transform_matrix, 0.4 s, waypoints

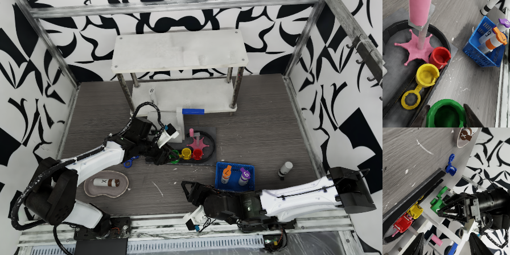R 101 -22 159, 62 66 -42, -8 59 80, 56. L 243 33 115, 7 -76 -65, -85 -39 36, 39. Camera -144 -34 933, 53 -1 -85, -5 -100 -2
right matrix: -0.780 -0.082 0.620 0.101 0.463 0.592 0.660 -0.022 -0.422 0.801 -0.424 0.159; gripper: 0.056
left matrix: 0.526 -0.848 0.065 0.243 -0.529 -0.386 -0.755 0.033 0.666 0.363 -0.652 0.115; gripper: 0.039

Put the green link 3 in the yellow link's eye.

right matrix: -0.780 -0.081 0.621 0.101 0.463 0.592 0.659 -0.023 -0.421 0.802 -0.424 0.158
left matrix: 0.222 -0.914 0.339 0.285 -0.517 -0.405 -0.754 0.047 0.827 -0.008 -0.563 0.094; gripper: 0.028
